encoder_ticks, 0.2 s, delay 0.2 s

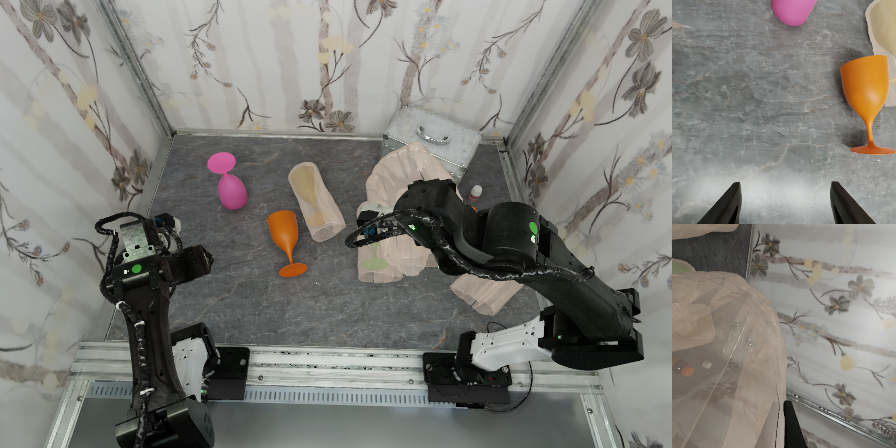R joints 72 72 106 -79 56 -58, 204 -129 442, 91 11 -41, 38 21 90, 3. L joints 22 41 43 -62 21 -2, 184 320 168, 55 -15 -82, 21 -93 31, 61. Camera -190 9 951, 53 0 -85, 2 -100 1
2867,2868,3259,1148,2688,1384,3,2297,2512,2541,1340,2286,2029,61

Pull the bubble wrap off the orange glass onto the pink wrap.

2706,2844,3259,1100,2635,1304,0,2075,2568,2544,1391,2166,1828,59
